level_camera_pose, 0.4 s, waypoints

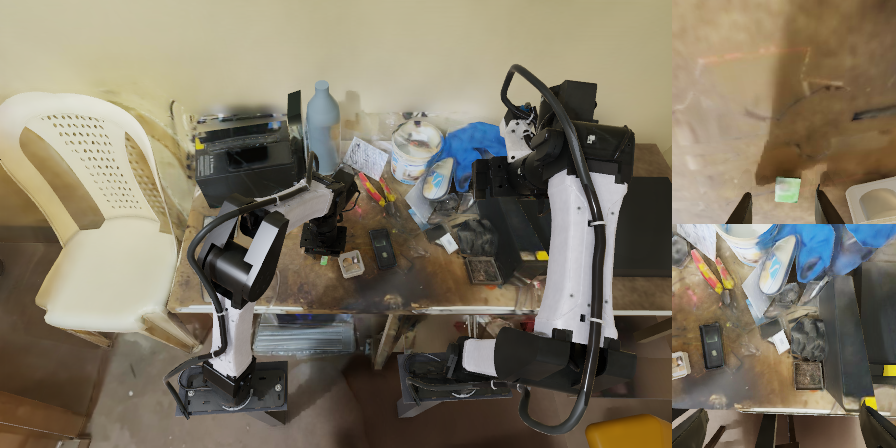R 289 536 411, 0 88 47, 100 -1 2, 92. L -34 824 418, -3 100 -5, 99 2 -10, 35. Camera 845, 0 85 53, 100 0 0
R572634353500588547600499502092 L492706355497600495599502490035

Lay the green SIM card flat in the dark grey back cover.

L492708355497600494599502490034
